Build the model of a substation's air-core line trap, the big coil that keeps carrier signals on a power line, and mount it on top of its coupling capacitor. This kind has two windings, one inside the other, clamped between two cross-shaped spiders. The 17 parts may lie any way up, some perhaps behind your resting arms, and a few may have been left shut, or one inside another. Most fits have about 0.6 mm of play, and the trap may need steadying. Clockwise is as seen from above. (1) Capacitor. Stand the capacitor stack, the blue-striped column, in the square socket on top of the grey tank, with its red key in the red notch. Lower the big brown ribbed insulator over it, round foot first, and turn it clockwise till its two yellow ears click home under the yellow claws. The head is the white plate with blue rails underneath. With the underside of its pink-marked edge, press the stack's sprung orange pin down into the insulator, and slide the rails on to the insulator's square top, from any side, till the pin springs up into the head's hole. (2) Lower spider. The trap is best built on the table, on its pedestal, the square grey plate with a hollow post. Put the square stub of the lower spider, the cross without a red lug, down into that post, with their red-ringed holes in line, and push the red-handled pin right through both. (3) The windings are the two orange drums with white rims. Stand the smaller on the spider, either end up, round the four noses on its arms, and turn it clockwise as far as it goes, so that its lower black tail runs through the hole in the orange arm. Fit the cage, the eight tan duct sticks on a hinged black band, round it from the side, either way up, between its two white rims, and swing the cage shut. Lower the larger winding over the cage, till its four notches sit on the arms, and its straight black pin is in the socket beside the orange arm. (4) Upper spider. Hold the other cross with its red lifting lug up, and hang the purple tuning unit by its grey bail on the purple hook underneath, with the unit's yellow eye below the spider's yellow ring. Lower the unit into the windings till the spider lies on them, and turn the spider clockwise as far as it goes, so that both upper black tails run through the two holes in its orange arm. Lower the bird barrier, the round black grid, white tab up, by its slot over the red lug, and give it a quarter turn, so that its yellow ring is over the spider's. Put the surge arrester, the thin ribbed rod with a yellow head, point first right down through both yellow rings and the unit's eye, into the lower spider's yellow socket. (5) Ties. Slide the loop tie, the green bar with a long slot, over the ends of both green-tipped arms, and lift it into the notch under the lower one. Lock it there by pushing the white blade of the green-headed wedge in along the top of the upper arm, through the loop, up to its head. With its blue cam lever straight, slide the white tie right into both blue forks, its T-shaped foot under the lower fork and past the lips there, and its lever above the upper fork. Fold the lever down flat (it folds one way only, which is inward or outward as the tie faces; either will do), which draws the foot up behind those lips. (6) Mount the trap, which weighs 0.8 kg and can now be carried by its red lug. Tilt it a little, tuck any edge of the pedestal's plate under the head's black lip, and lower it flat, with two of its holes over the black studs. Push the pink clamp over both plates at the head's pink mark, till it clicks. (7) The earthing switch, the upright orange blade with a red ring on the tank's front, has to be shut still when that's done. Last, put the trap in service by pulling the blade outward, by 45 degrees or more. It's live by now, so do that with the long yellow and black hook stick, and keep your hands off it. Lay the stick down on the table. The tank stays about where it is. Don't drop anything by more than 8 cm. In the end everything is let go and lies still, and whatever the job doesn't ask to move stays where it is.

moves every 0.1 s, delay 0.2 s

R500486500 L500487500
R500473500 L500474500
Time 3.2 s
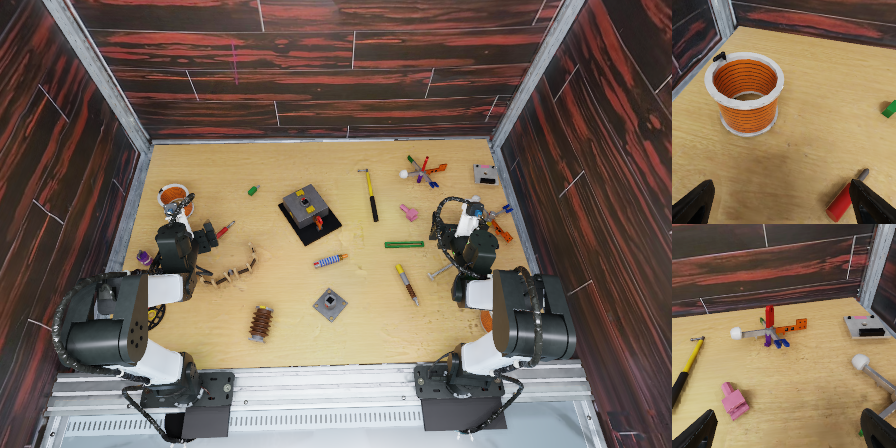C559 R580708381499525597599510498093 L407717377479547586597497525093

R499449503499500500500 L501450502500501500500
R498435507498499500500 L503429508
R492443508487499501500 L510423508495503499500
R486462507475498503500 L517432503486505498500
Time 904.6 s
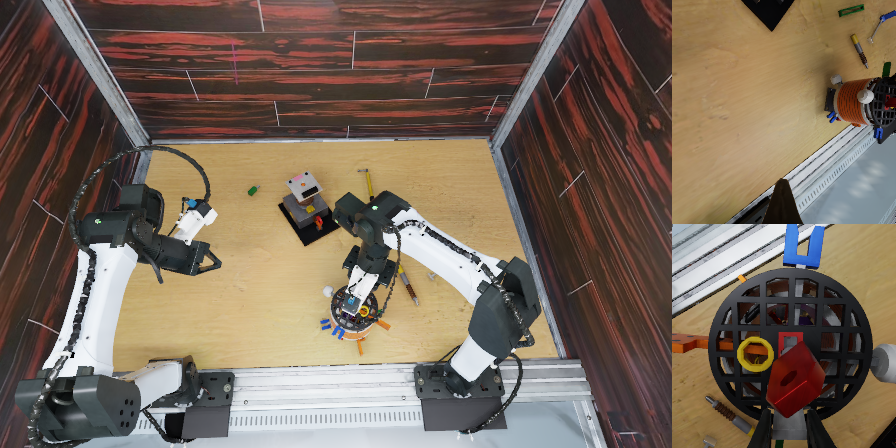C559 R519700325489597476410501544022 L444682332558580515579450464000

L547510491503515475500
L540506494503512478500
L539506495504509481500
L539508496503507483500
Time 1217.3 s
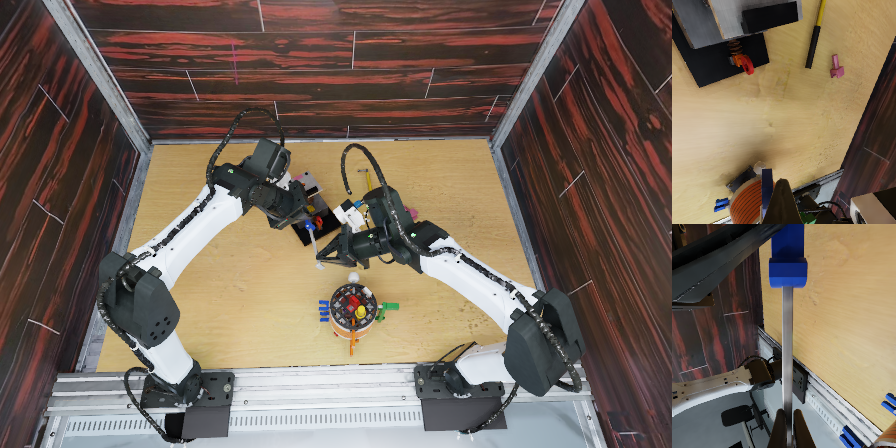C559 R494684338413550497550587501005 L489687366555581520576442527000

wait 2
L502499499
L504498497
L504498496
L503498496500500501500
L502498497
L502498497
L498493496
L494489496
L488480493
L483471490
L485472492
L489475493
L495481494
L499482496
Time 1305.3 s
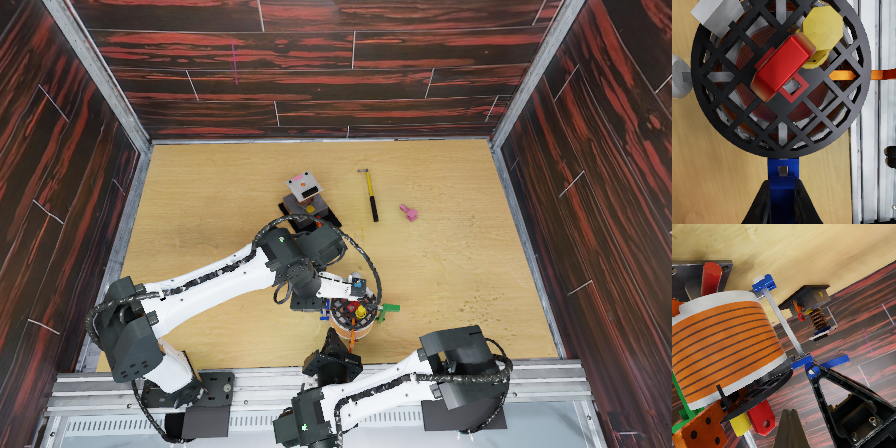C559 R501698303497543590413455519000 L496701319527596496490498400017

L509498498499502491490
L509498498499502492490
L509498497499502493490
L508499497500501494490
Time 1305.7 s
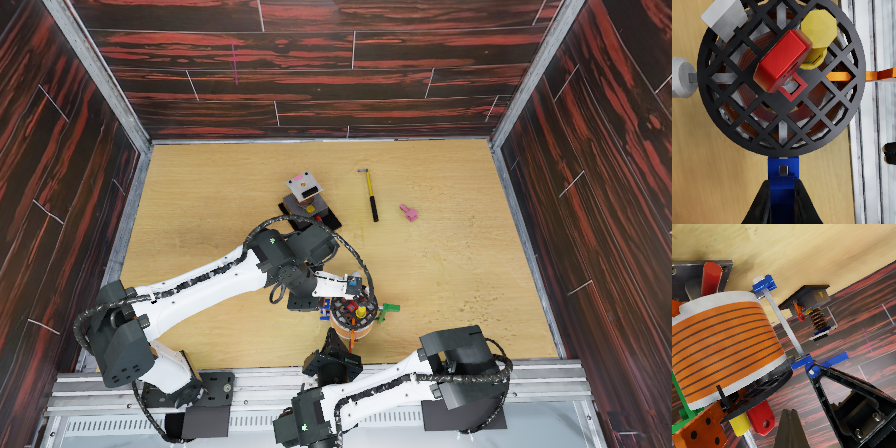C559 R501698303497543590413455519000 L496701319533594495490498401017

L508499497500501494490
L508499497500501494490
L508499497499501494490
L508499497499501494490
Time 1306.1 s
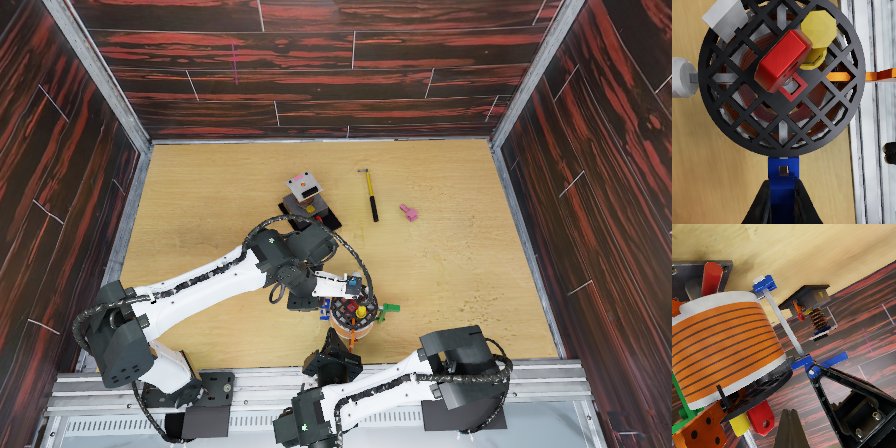C559 R501698303497543590413455519000 L496701319533594495490498401017

L508498497499501494490
L508499497499501494490
L508499497499501494490
L508499497499501494490
L508499497499501495490
L508499497499501495490
L508499497499501495490
L507499497499501495490
L507499497500501495490
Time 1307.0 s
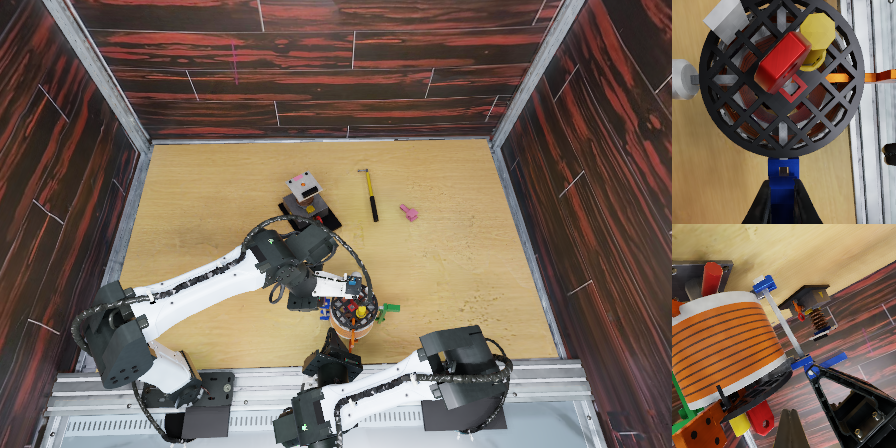C559 R501698303497543590413455519000 L496701319534594495490498401017

L506499497500501496490
L505499497500501497490
L505499498499501497490
L505499498499501497490
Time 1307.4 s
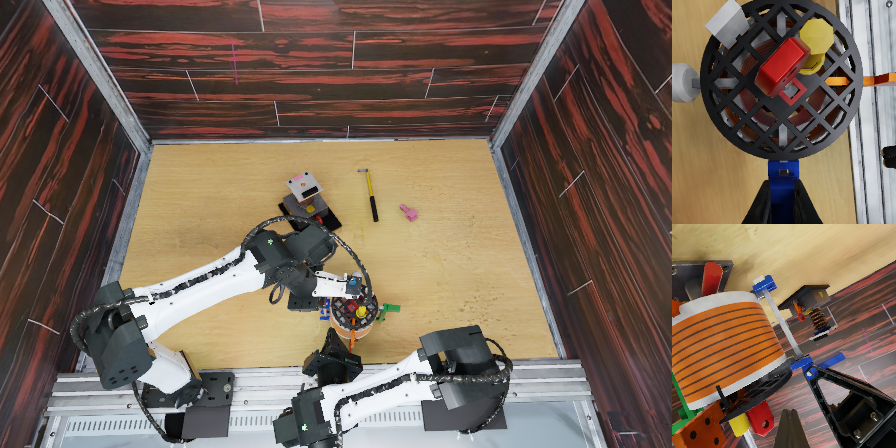C559 R501698303497543590413455519000 L497701319536593495490499401017

L505499498500501497490
L505499497500501497490
L505499497499501497490
L505499498499501497490
L505499498499501497490
L505499497499501497490
L504499498500501498490
L504499498500501499490
L505499498
L505499498
L506499498500500500490
L506499499
L506499499
L507499499
L506499499
L506499500
L506500500
L505500500
L506500500
L506500500
L505500500
L506500500
L506500500
L505500500
L505500500
L506500500
L506500500
L505500500
L506500500
L506500500
L506500500
L506500500
L506500500
L505500500
L505500500
L504500500
L504500500
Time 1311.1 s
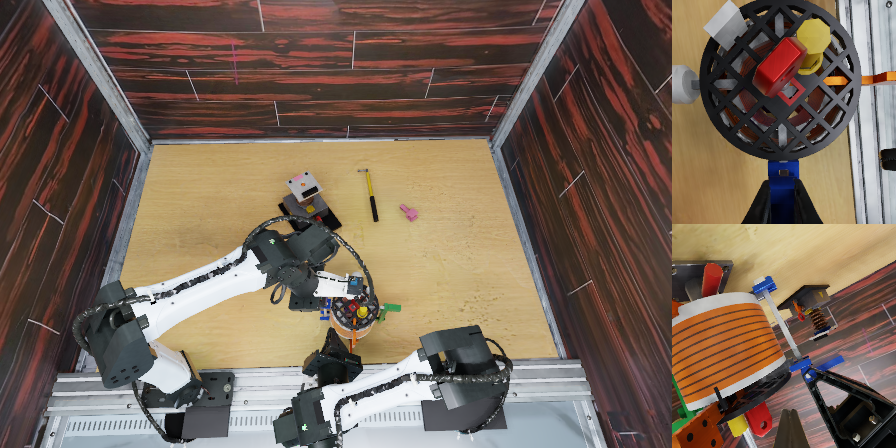C559 R501698303497543590413455519000 L497701319535594495490499401017

L504500500
L504500500
L504500500
L504500500
L502500500501500502490
L501500499501500504490
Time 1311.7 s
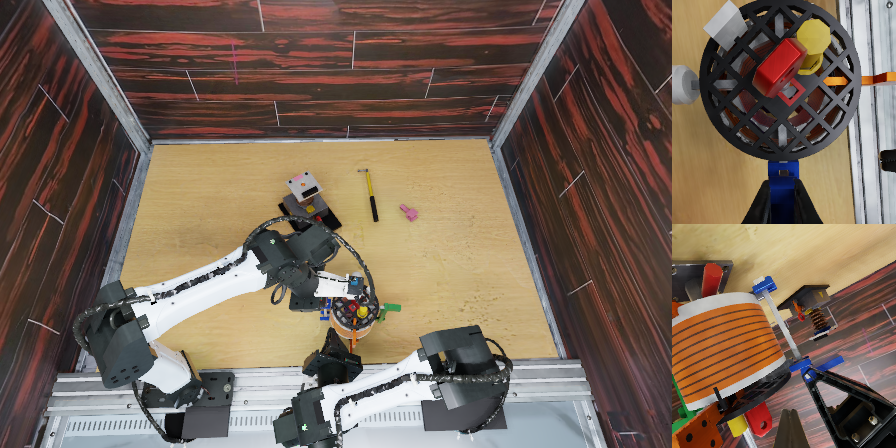C559 R501698303497543590413455519000 L497701319535594495490499401017

L500500499501500507490
L499501500501500509490
L498502500501500508490
L496503499501499506490
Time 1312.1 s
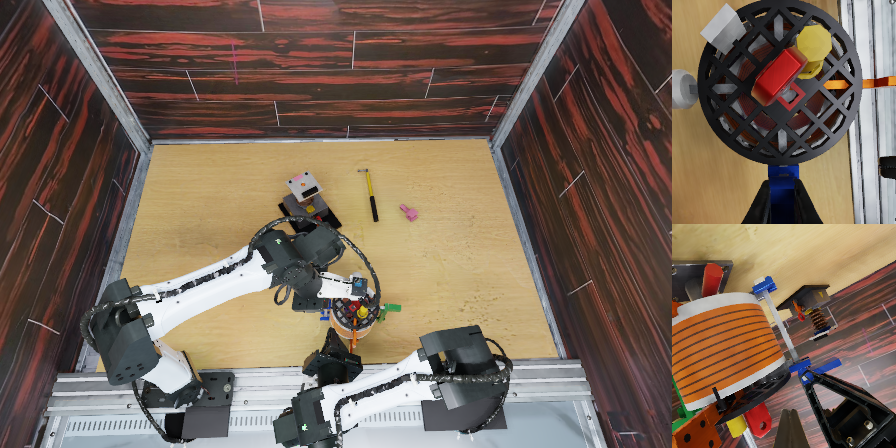C559 R501698303497543590413455519000 L498700319531595496490499401017

L494504499500499504490
L494504499500499504490
L495503500500500503490
L495503500
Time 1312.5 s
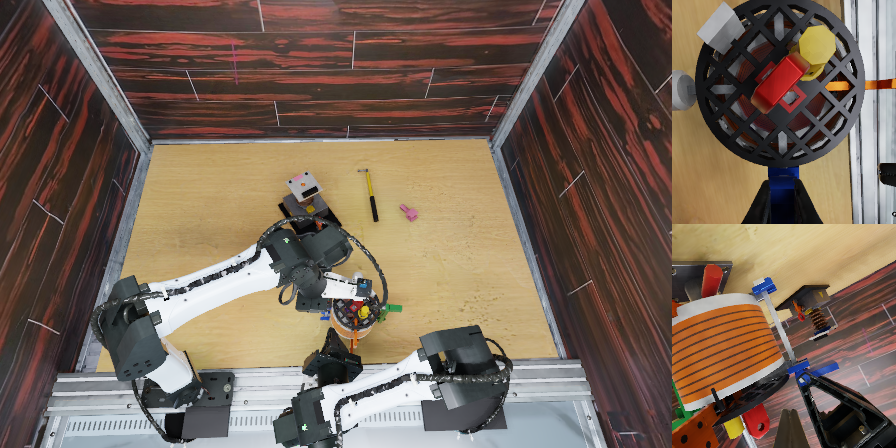C559 R501698303497543590413455519000 L499700319527596496490499401017

L495503500
L495503500
L495503500
L495503500
L495503499
L495503499
L495503499
L495503499
L496503499
L496503499
L496503499
L496503499
L496503499
L496503499
L496502499
L497502499
L497502499
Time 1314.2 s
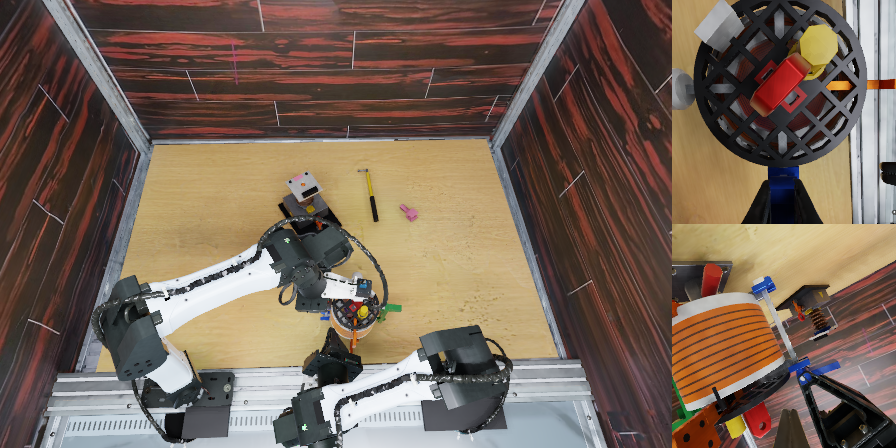C559 R501698303497543590413455519000 L498701319526597497490499400017

L498502499
L498502499
L498502499
L498502499
L498502499
L498502499
L498502499
L498502499
L499501500499500497490
L500501501499499493490
L501500500499500491490
L502500500499500490490
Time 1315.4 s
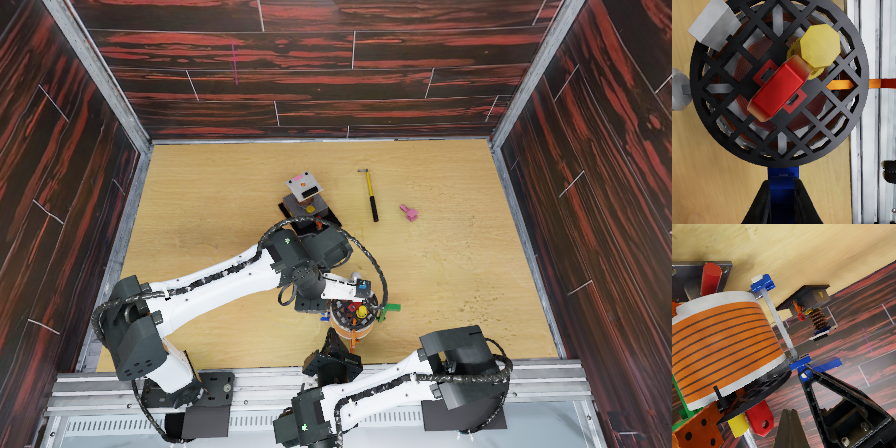C559 R501698303497543590413455519000 L498701318525597497490499400017

L503499500499500493490
L503499500499500495490
L498501498498500499490
L494502496497500501490
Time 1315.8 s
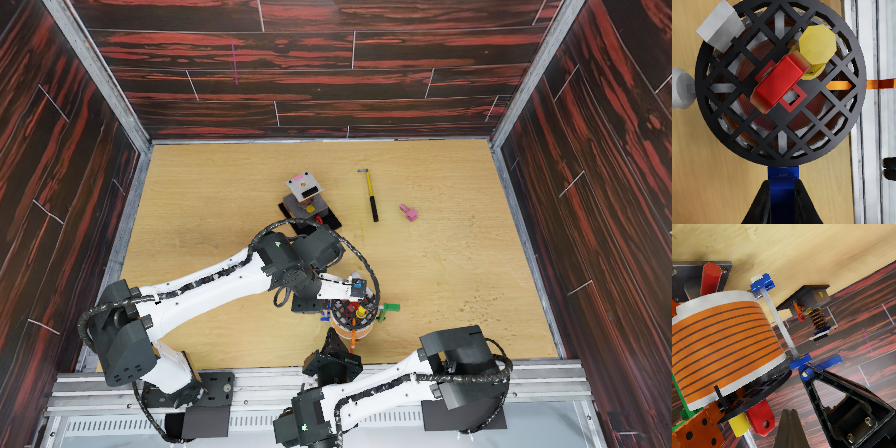C559 R501698303497543590413455519000 L498701318531595497491500400017

L494502496497500501514
L494502496497500500511
L495502496497500500509
L497499498
L499497498
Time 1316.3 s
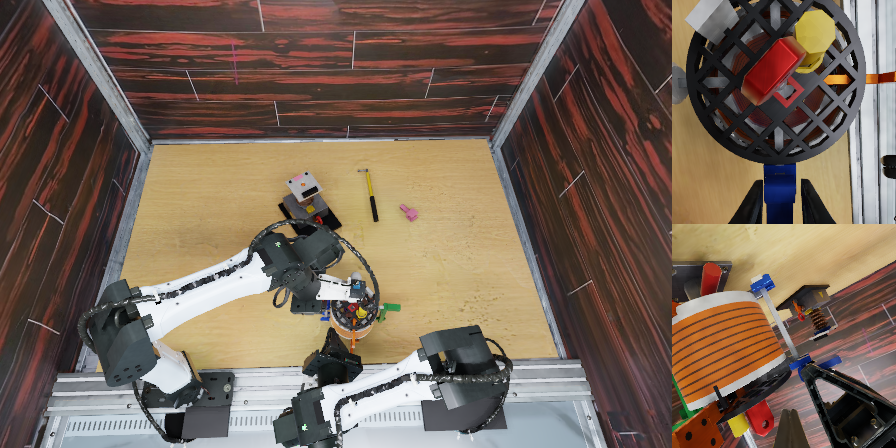C559 R501698303497543590413455519000 L497702318530595496491499400028

L500497498
L498491498
L496486499
L493476499
L491466500
L495467501500501496500
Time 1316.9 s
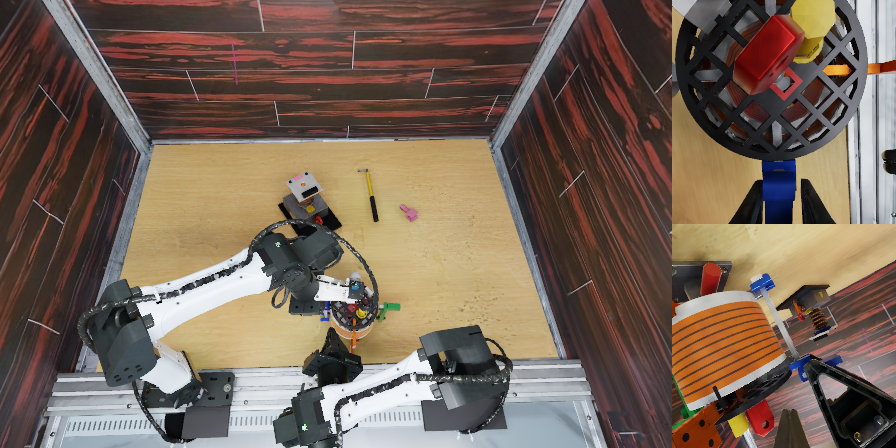C559 R501698303497543590413455519000 L495703317528596495491497400028

L498474500501501496500
L499483498500501496500
L500487498500501496500
L502487499500501496500
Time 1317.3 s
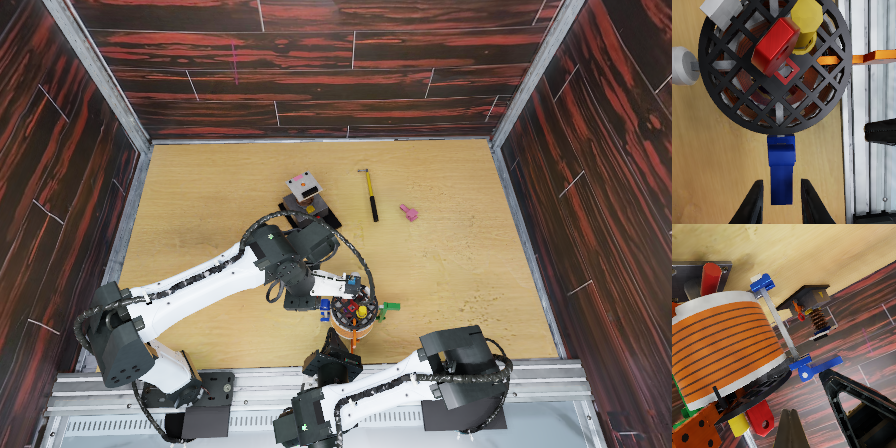C559 R501698303497543590413455519000 L493697318527596495491497400028

L502487500501500495500
L503487500501500495500
L503487500501500495500
L503487500501500495500
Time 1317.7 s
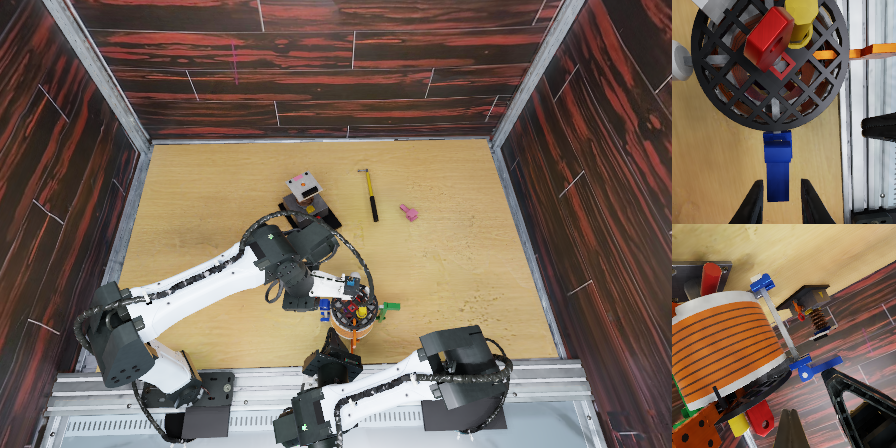C559 R501698303497543590413455519000 L493697317526596494491496400028

L503487500501500495500
L503487501501500495500
L503487501501500495500
L503488500501500495500
L504489501500500496500
L504489501500500496500
L504490501500500496500
L503491501500500496500
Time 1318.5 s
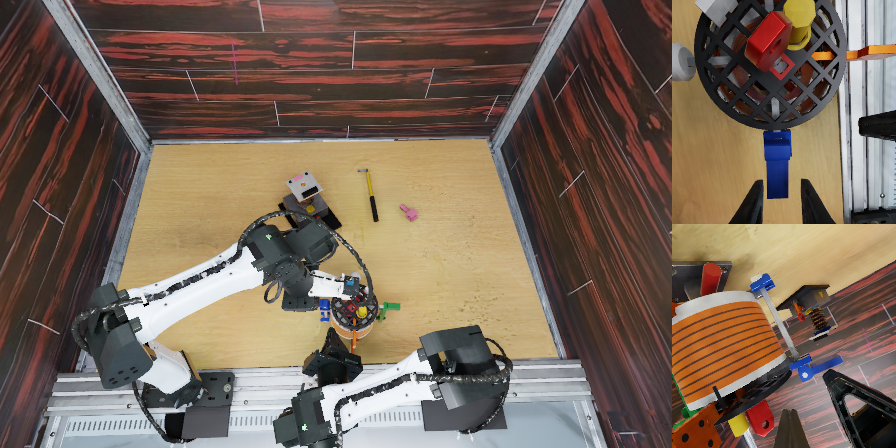C559 R501698303497543590413455519000 L493697317527596494491497400028

L503491501500500496500
L503491501501500496500
L503491501501500496500
L503491501501500496500
L503491501501500496500
L503491501501500496500
L503492501500500497500
L503494501
L502497502
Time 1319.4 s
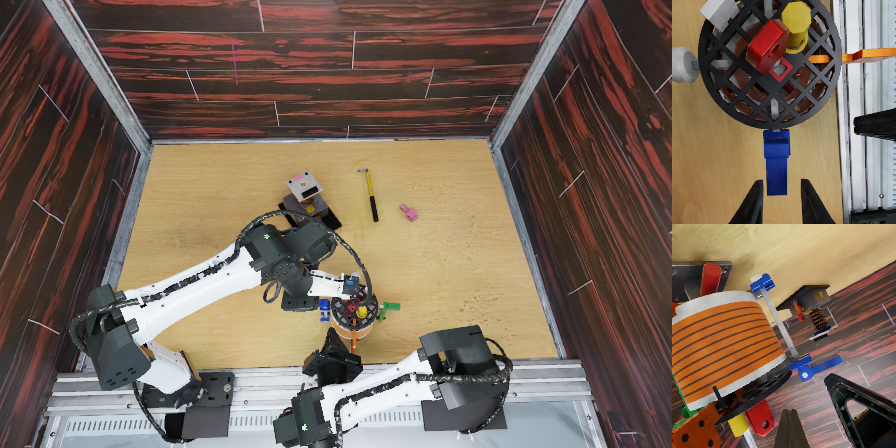C559 R501698303497543590413455519000 L493695317529596495491497400028

L501499501
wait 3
R498501500498501503500 L493495504500497501500
R496502501496502505500 L484491508499493502500
R494503501494504508500 L475488517500487502500
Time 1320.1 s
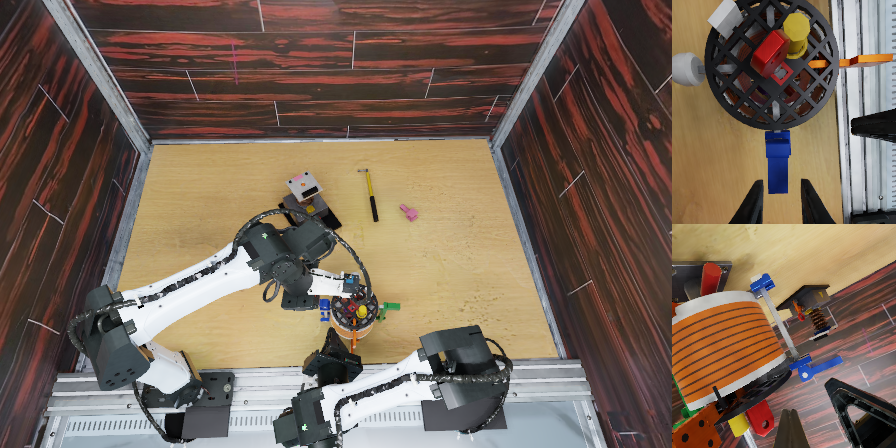C559 R501698303497543590413455519000 L493694317530595495491497400028

R493504500491505509500 L470487523501482502500
R491504498489505511500 L467488527501479502500
R490503497488505512500 L465491528501476502500
R491502497490504510500 L474495520501482503500
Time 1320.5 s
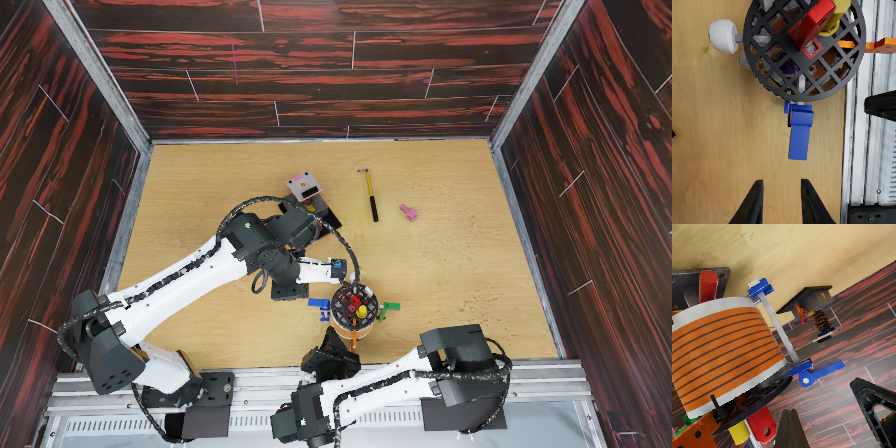C559 R500699304499546589415453523000 L486691323531595498503497400028

R490502497490504510500 L472496519502481503500
R490502498489504511500 L468497520501479503500
R491501498490504510500 L473499516501483503500
R490499499489504512500 L468500516501481503500
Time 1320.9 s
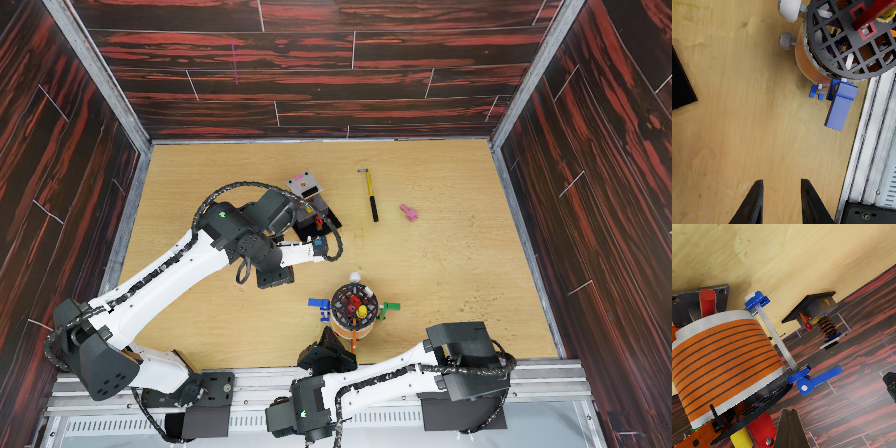C559 R499700304499552585420449530000 L478688330531595505522498403028

R489498499489505513500 L466502515500479503500
R488497500487506515500 L458503517499475503500
R487495501486507517500 L454503517499473503500
R487493503486508519500 L454504513499473503500
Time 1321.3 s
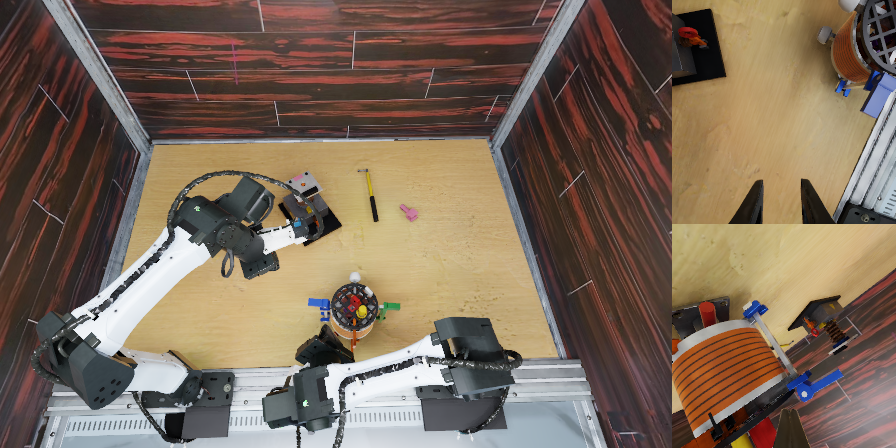C559 R498700305499559581425445538000 L469685336531594514541500409028

R487492503486508520500 L455505511498473503500
R487491504486509520500 L455505508498472503500
R487490504486509521500 L455505507498472503500
R487488505486509522500 L455506504498472502500
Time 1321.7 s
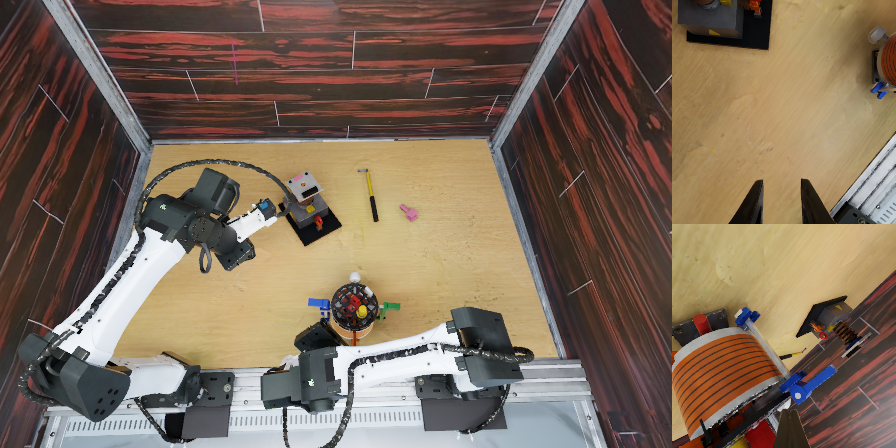C559 R497698308497567575436441550000 L455683341527594523564501423028

R488487506487510523500 L455506502498472502500
R488487507488510523500 L455506500498472502500
R488488508488511522500 L456506498498473502500
R487488508489511522500 L456506496498473502500
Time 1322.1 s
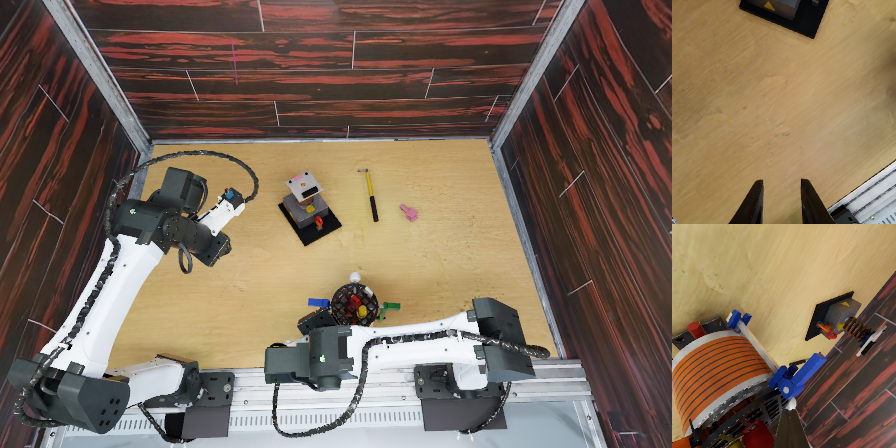C559 R497695312495573568450440562000 L442682343520593530582500443028

R487487508489511523500 L457507494498473502500
R487486508490510523500 L458507492498473501500
R486484509490510524500 L458507491498473501500
R486485510491510523500 L460507490498473501500
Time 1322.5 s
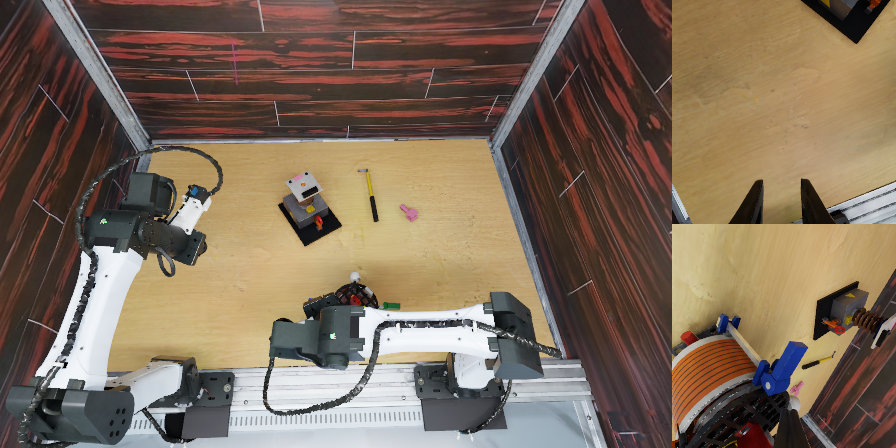C559 R498693316493578562465440572000 L429681342513592536594500467028

R485486510491510523500 L462507489498474501500
R483487511492509523500 L467507488497477501500
R481487512492509524500 L471507488497479502500
R480488514492509525500 L478507490497484502500
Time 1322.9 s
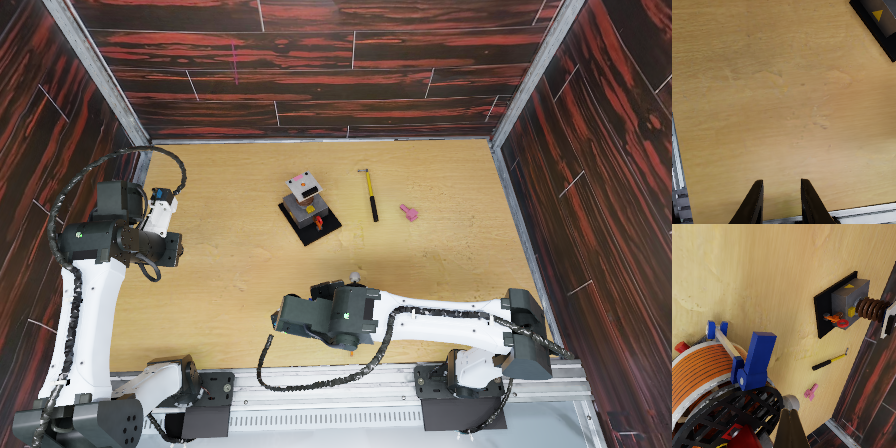C559 R499691320489581558481441579000 L417680339504592540600499492028

R479491516491509525500 L483507492497487502500
R478495520491509525500 L488508494497491501500
R478500522491509524500 L491509496496494501500
R478504526490509525500 L494509497496495502500
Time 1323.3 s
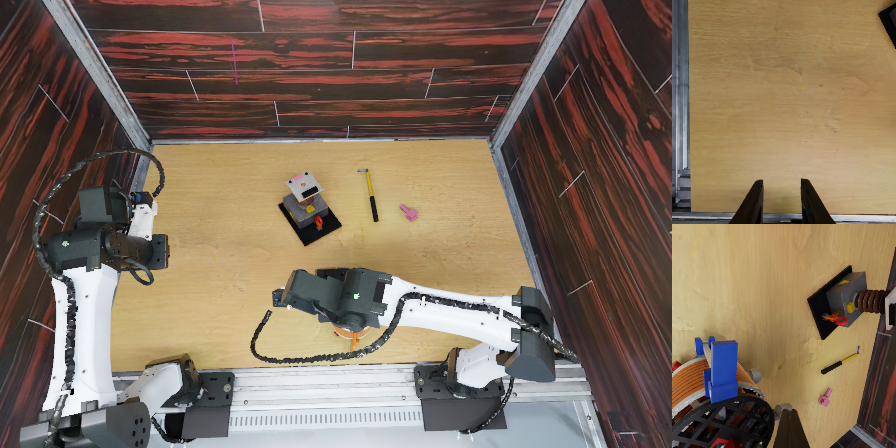C559 R499689326484583553498446584000 L412679337499591541600499506027

R476506530490509526500 L495509497496496502500
R477507535491509528500 L495509498496497502500
R476507539491509529500 L495509498497497502500
R478506541493508529500 L496509498497497502500
